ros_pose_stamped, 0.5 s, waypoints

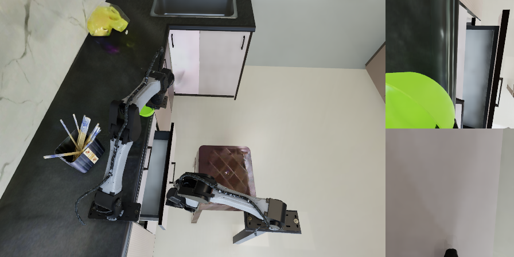R 132 147 -306, 20 61 -77, -1 -78 -63, 0. L 489 223 67, 16 33 -93, 2 -94 -33, 5. Camera -158 -16 907, 54 4 -84, 6 -100 -1
right_pose: {position: {x: 0.1323, y: 0.1470, z: -0.3059}, orientation: {x: -0.939, y: 0.039, z: -0.094, w: 0.329}}
right_gripper: {position: 0.0000}
left_pose: {position: {x: 0.4887, y: 0.2231, z: 0.0674}, orientation: {x: -0.983, y: 0.002, z: -0.081, w: 0.167}}
left_gripper: {position: 0.0050}

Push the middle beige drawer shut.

right_pose: {position: {x: 0.1346, y: 0.2437, z: -0.2914}, orientation: {x: -0.911, y: 0.046, z: -0.098, w: 0.399}}
left_pose: {position: {x: 0.4884, y: 0.2787, z: 0.0520}, orientation: {x: -0.980, y: 0.020, z: -0.074, w: 0.183}}
left_gripper: {position: 0.0000}
